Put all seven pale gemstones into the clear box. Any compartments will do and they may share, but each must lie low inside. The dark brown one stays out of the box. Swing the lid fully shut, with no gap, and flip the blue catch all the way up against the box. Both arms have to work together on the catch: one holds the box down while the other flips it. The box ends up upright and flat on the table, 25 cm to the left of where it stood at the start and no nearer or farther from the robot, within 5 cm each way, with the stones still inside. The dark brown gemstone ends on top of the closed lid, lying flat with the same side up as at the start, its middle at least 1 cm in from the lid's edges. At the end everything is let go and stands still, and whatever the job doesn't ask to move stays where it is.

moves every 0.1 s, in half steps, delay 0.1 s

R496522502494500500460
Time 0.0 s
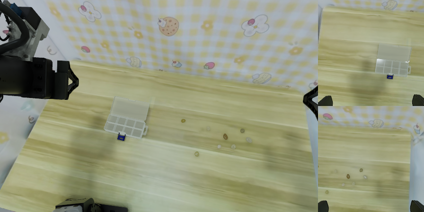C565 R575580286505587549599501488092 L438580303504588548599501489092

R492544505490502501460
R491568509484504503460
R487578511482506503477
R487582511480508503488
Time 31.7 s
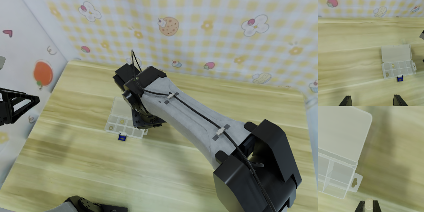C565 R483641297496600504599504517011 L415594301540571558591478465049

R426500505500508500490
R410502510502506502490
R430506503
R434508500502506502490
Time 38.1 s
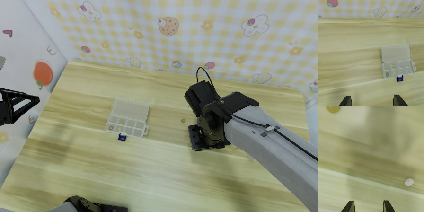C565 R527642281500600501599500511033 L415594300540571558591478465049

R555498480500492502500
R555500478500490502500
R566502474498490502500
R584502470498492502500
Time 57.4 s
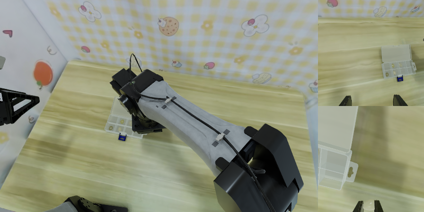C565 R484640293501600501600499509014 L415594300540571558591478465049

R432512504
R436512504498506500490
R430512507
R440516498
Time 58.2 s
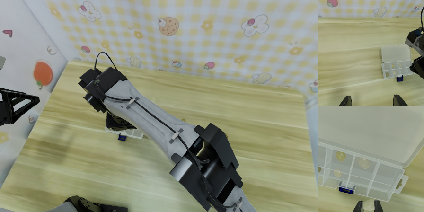C565 R467642296500600501600500509014 L415594300540571558591478465049

R484530493
R483532491
R481532491
R480534493
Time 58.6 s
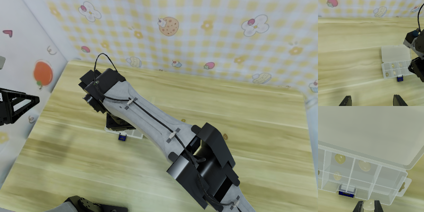C565 R467643296501600501600499508014 L415594300540571558591478465049

R482532493
R484526493
R486520493
R487518491
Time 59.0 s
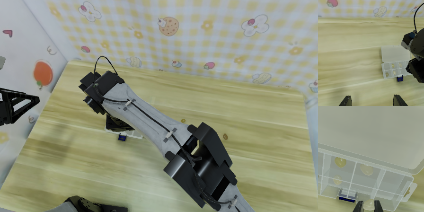C565 R466645296501600500600499508014 L415594300540571558591478465049

R485518491
R487514493
R492508497
R496500500
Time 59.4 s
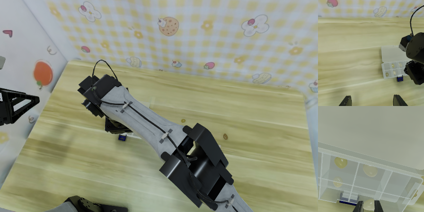C565 R465648295502600499600498508014 L415594300540571558591478465049

R498496502
R498496502
R498496502
R498496502
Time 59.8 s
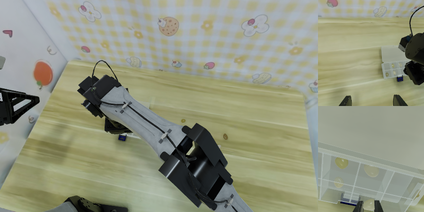C565 R464648295501600499600499507014 L415594300540571558591478465049

hold
hold
hold
hold
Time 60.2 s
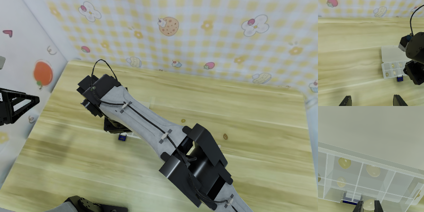C565 R464648296501600500600499507014 L415594300540571558591478465049

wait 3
R502500500498500498517
R502498500498500498517
R502480500500500498514
R504466498
R522470505
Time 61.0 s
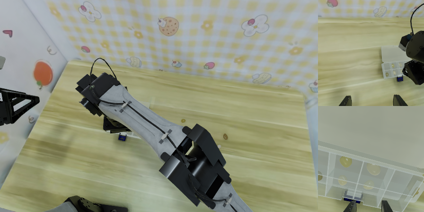C565 R464646295501600499600499507030 L415594300540571558591478465049

R541482511502498502500
R571488511
R588468522502494504500
R592452528507492508500
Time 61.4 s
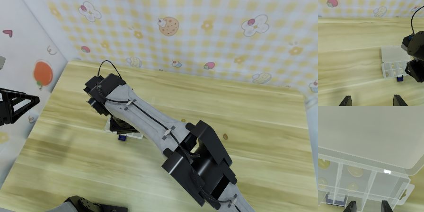C565 R471649295504600496600496506030 L415594300540571558591478465049

R563452520507492508500
R561462512506490504500
R569470511504488504500
R583472513504488504500
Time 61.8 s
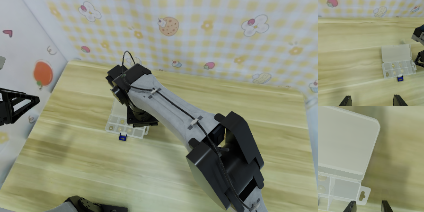C565 R482646299503600497600497507030 L415594300540571558591478465049

R567466516506492504500
R567466518506492506500
R571468515506490506500
R581472513506488504500
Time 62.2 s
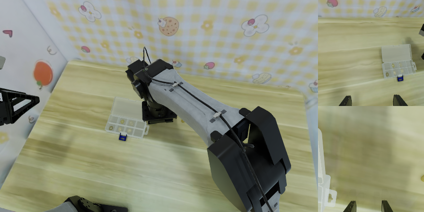C565 R494646301503600496600498508030 L415594300540571558591478465049

R565470514506490504500
R557486510506490504500
R551500509506488504500
R550508503504488502500
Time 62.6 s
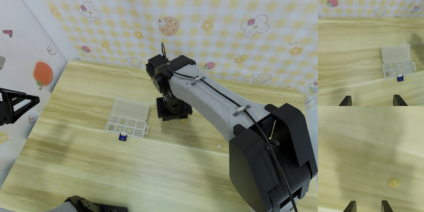C565 R504646304502600497599499510030 L415594300540571558591478465049

R548504505504492502500
R540496505506492502500
R524492502508492503500
R516492501508494503500
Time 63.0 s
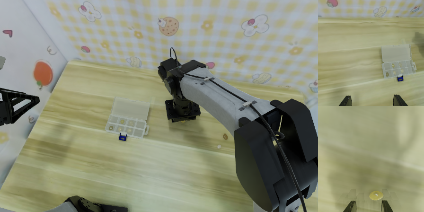C565 R511652305502600496599499512030 L415594300540571558591478465049

R512492499506494502500
R510492499506496502500
R510494501506498502500
R512498499
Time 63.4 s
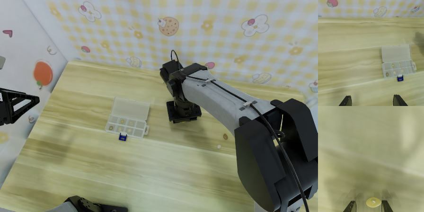C565 R511654305501600497599499514030 L415594300540571558591478465049

R512498499
R512494499
R512494497
R512494497
